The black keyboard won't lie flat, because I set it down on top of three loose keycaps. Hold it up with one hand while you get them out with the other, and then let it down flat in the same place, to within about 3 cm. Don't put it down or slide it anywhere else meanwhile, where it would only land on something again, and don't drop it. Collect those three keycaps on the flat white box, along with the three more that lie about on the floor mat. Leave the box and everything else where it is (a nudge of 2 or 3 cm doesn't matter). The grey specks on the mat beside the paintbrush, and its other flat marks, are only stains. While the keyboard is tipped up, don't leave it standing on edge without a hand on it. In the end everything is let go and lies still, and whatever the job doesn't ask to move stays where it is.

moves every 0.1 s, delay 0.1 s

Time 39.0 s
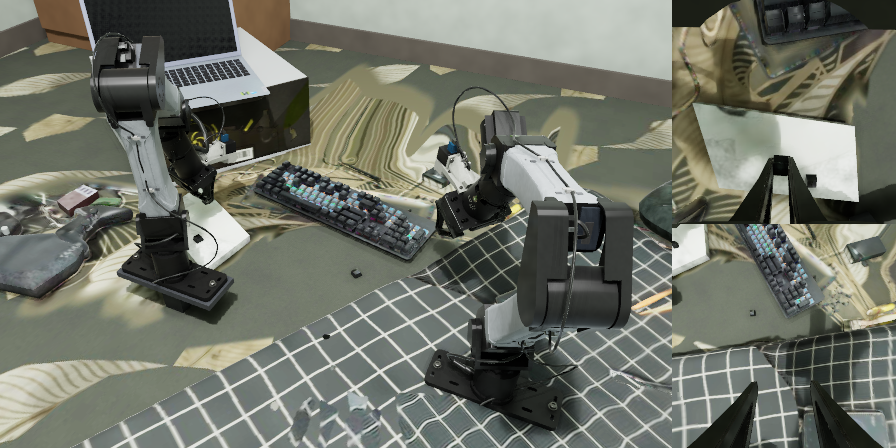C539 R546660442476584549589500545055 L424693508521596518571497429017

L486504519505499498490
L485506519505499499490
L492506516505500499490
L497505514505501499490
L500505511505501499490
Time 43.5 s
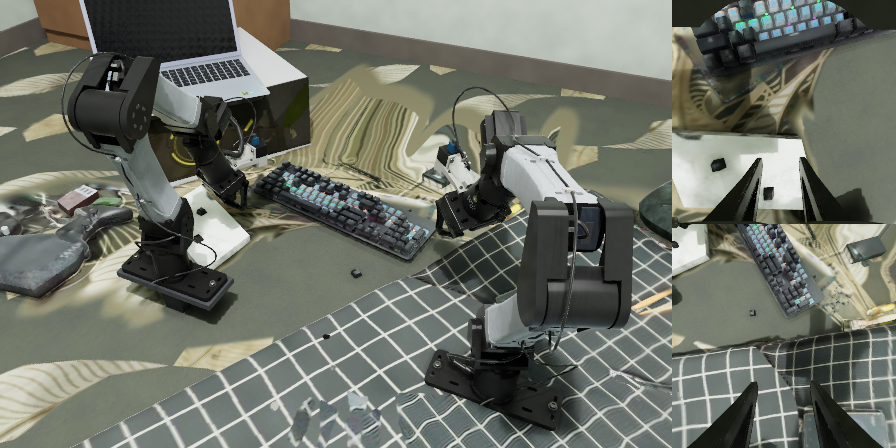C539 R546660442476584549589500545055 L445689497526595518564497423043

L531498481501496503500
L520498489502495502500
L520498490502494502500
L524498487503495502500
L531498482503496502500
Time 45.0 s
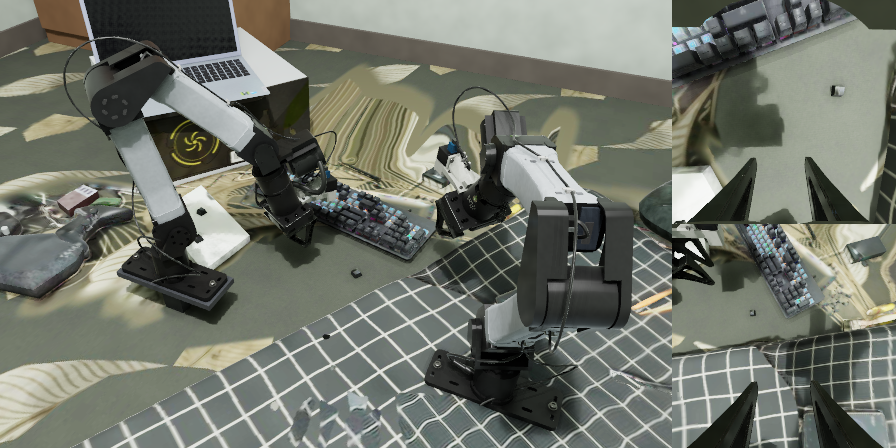C539 R546660442476584549589500545055 L480692472524596512556497418052

L538492493506496498507
L543492490506498497500
L535492494505497497500
L530495498505496497500
L527498500505496497500
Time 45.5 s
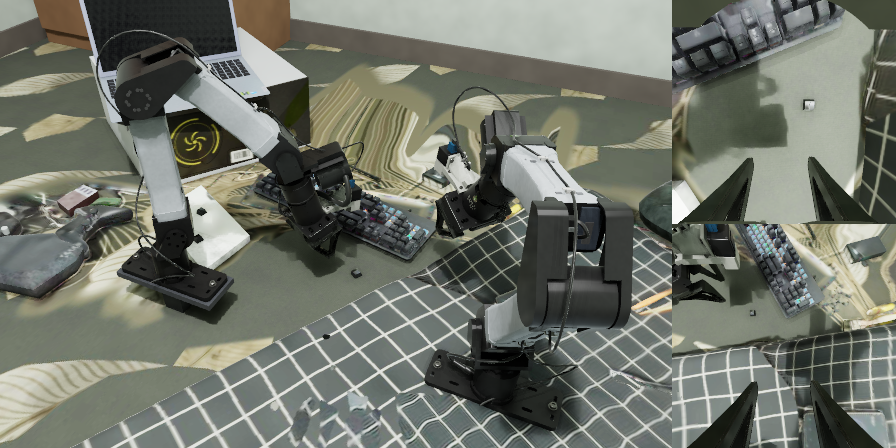C539 R546660442476584549589500545055 L491693466524596513555497417059

L526500500505497497500
L523499501505497498500
L521497502505497498500
L520496503505497497500
L520495503505497497500
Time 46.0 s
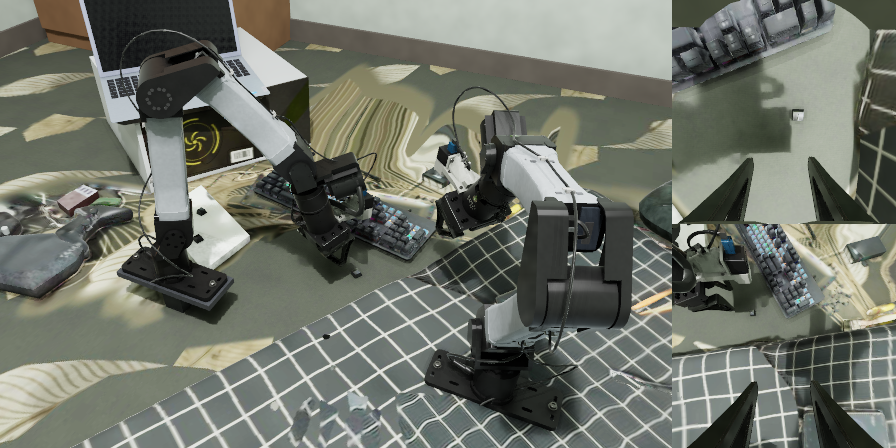C539 R546660442476584549589500545055 L496696464523596513555498417059

L519495503505497497500
L519495502505498497500
L518495503505498497500
L516494503505498497500
L514493504505497497500
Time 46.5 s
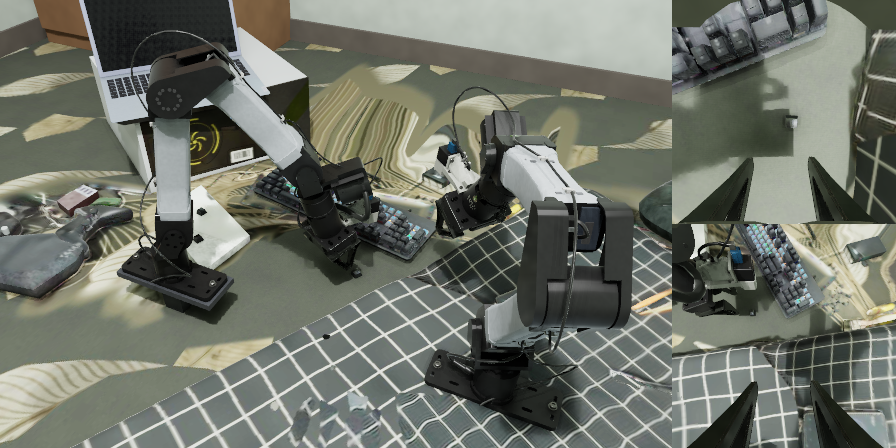C539 R546660442476584549589500545055 L499698463523596513555497417059

L513492505506497497500
L512491505505497498500
L512491505505498498500
L512491505505498498500
L510493504505498498500
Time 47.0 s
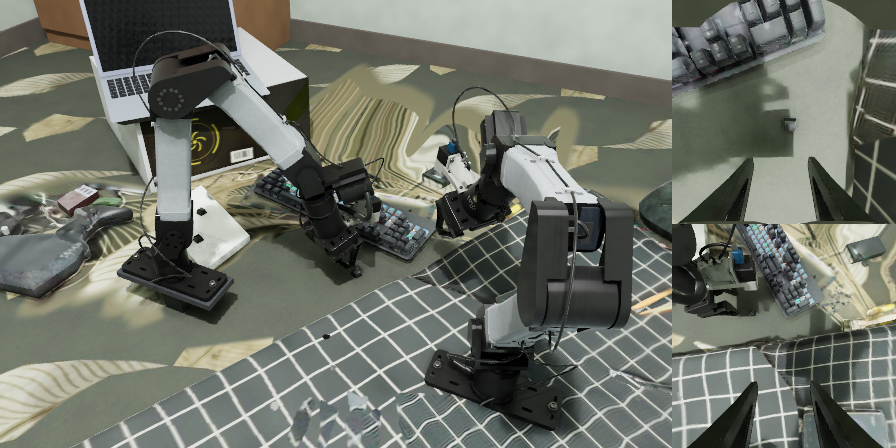C539 R546660442476584549589500545055 L499698463524596513556497417059

L510493504505498498500
L509493504505498498500
L509493504505498498500
L509493504505498498500
L509493504505498498500
L509493504505498498500
L509493505504498498500
L507495504503498499500
L503498502
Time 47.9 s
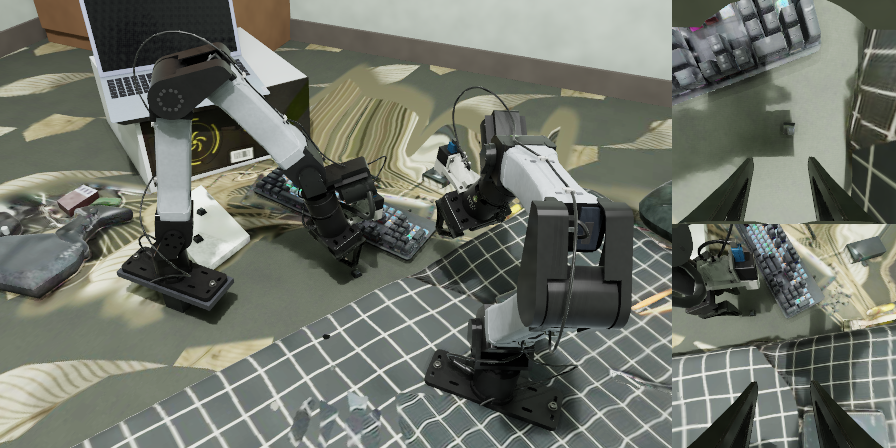C539 R546660442476584549589500545055 L502696464526595517557499418059

hold
hold
hold
hold
hold
